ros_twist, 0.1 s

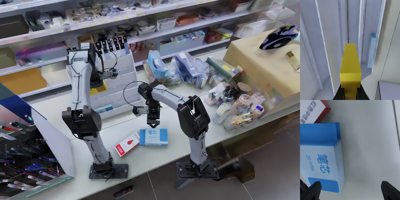R 258 -9 81, -16 0 -99, 99 -6 -16, 92. L 377 280 263, 25 10 -96, -91 -33 -27, 16. Camera -154 2 886, 56 1 -83, -1 -100 -2

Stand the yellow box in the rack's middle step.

right_twist: {linear: {x: -0.152, y: 0.026, z: 0.003}, angular: {x: -0.01, y: 0.06, z: 0.02}}
right_gripper: {position: 0.092}
left_twist: {linear: {x: 0.023, y: 0.014, z: -0.076}, angular: {x: -0.03, y: 0.19, z: 0.02}}
left_gripper: {position: 0.000}
